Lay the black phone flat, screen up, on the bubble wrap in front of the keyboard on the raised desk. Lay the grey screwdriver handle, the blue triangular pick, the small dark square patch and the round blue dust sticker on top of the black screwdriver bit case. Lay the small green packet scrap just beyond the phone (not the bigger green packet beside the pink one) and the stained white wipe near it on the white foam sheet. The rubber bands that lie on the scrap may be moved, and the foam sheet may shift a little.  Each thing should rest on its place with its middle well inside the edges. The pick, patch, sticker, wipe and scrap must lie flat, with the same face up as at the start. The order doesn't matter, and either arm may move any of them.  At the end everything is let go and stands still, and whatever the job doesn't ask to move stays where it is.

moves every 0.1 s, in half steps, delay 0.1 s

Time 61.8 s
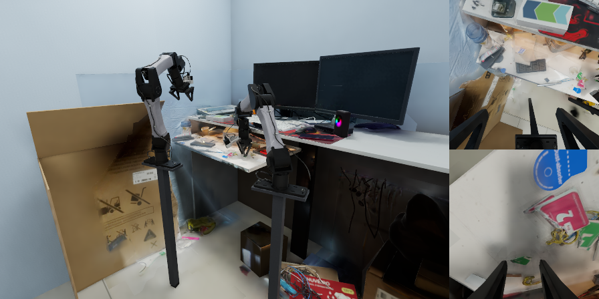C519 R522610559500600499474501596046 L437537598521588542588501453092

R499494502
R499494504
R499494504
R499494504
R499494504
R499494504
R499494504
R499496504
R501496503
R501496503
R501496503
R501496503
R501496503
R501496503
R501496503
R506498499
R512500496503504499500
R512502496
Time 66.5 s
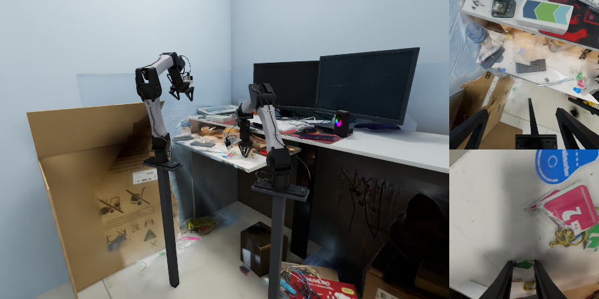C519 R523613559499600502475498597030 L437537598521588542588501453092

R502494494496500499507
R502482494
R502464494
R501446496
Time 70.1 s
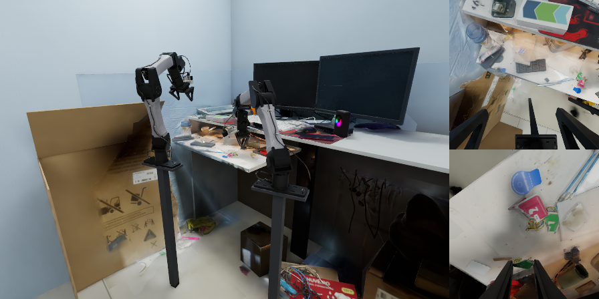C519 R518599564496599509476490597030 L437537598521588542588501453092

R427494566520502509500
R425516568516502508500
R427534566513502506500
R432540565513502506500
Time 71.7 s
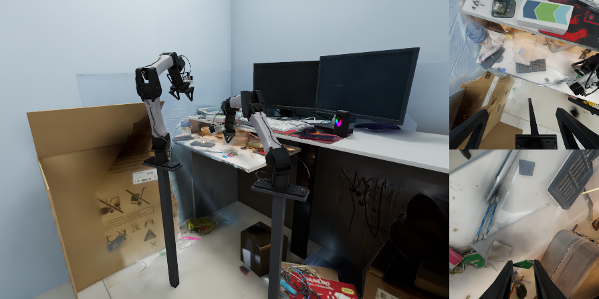C519 R498600590486592536479462590030 L437537598521588542588501453092

R493566514
R494562513
R494558513
R494552513
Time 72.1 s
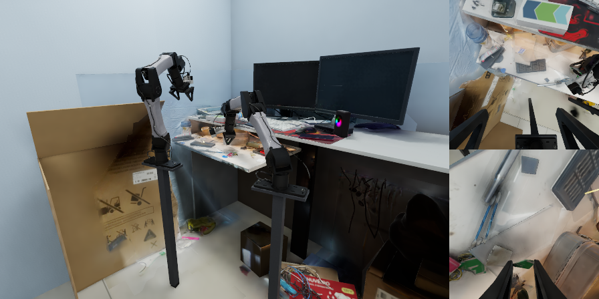C519 R498602590485592536479461590030 L437537598521588542588501453092

R494552513
R495552511
R495552511
R496546509
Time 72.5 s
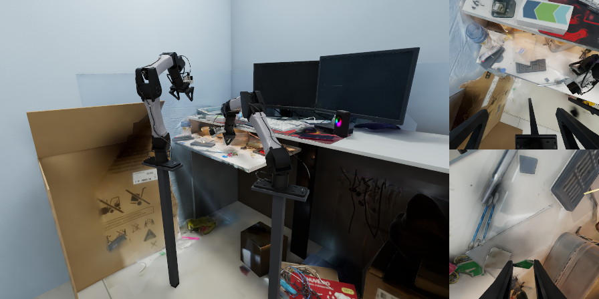C519 R498605591485592536479461590030 L437537598521588542588501453092

R496528509
R496504509
R496490509
R497490505
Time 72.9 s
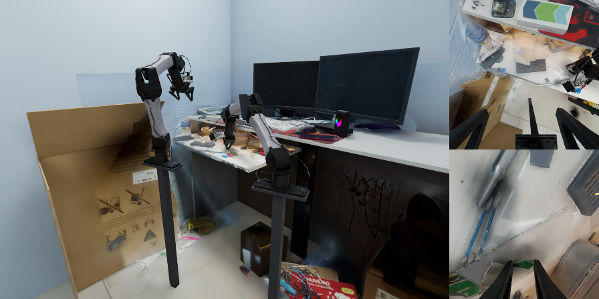C519 R497609591486592536478462590030 L437537598521588542588501453092

R500492500
R499492497
R499494497
R499492497
R498492499
R500492500
R500492500
R500492500
R500492500
R500492500
R500492500
R500492500
R500492500
R500492500
R500492500500500500514 L498516503496484502460
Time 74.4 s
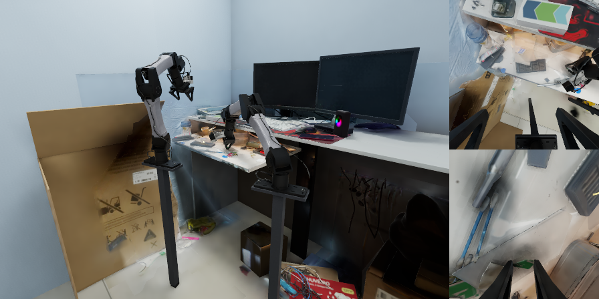C519 R497609592485592537478461589030 L437537598521588542588501453092

R500492500500500500512 L497534505491468503460
R500472500500500500507 L491552513487456506472
R500454500 L483560525486446507491
R502434482496510499500 L476564539487440506500
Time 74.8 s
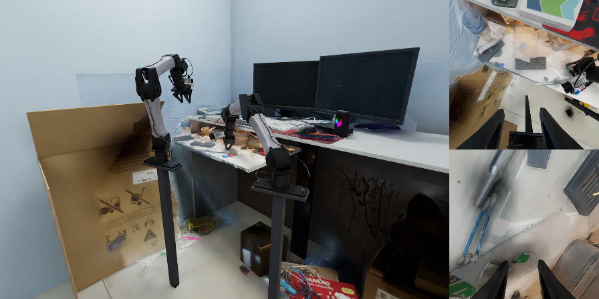C519 R497608592486592536478462590042 L438543597514591538594499466045

R504428462489518498500 L475568548487440506500
R515432435485522497500 L476564547489444505500
R527434424486526496500 L477558545492450504500
R532442413486526496500 L477554542492454504500
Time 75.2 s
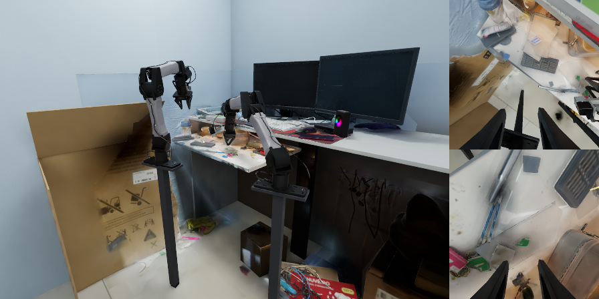C519 R499598586487594533485466593042 L436553602504595532599499490045

R523468433490520493500 L479538532495466504500
R524486432488518492500 L476540532495468504500
R528496425487518491500 L474542531495466504500
R536494411486520493500 L472552534492462504500
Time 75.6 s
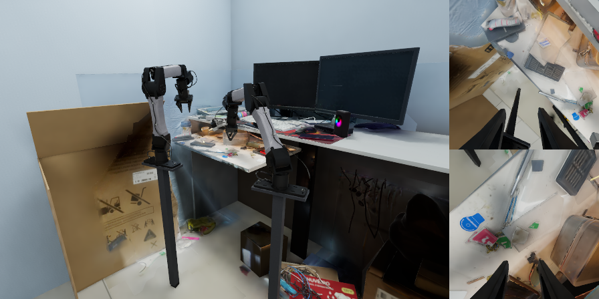C519 R503592576490595528493471596042 L434557607500595530600499504045

R527484434492518494500 L476546529492468504500
R528476437493518496500 L476548529492468504500
R533480433492520494500 L473548530491466503500
R542488415487522494500 L471554533491464503500
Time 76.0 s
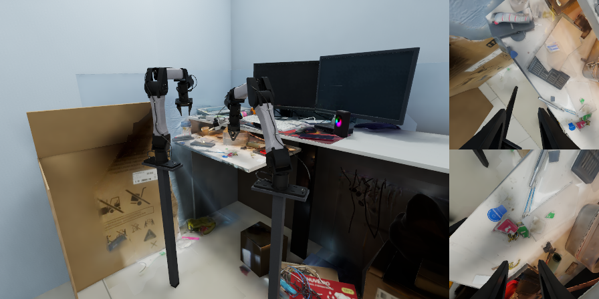C519 R507588566491596525500475597042 L432563611497597526598498518045

R537492431488518492500 L472546527491470503500
R538490432488518492500 L475544527492470504500
R542492427487520494500 L475544527493468503500
R550494411484522492500 L473550533491464503500
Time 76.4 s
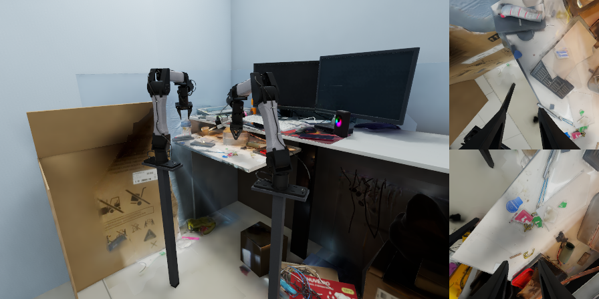C519 R511584557493597522506479597042 L430569614495598521596499529045

R542494427486518493500 L475542527493470503500
R542492430487520494500 L477540528493468503500
R547496426486520496500 L477536530494468501500
R554498409482522495500 L477542535493464500500
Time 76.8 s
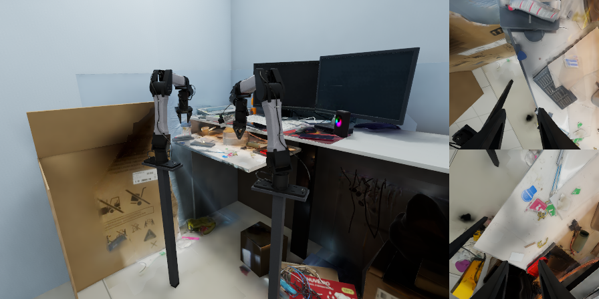C519 R516581547494598518513483598042 L428576617493599515591500542045

R543496425484518494500 L478536529494470501500
R542494427484520494500 L481538528494468498500
R542498420482520498500 L483540529495466497500
R549500410478522497500 L480548533493462496500
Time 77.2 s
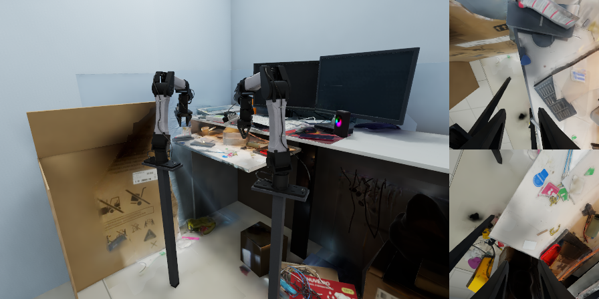C519 R523578536496599514522487597042 L426583622492599510583501556045

R544494414477526499500 L479566534490456493500
R531492425474528502500 L482574534489450491500
R519504443477522502500 L485580533489448488500
R510512456478514500500 L490576529492448487500
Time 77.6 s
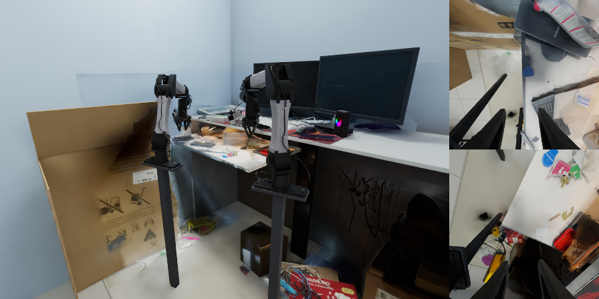C519 R529575527497600509533493594042 L422594627493600504569502572044

R505514467484508499500 L493558522493458488500
R503514473486506500500 L497548515495464489500
R501514477488504499500 L498542511495468489500
R503514478488504499500 L498542506494470491500
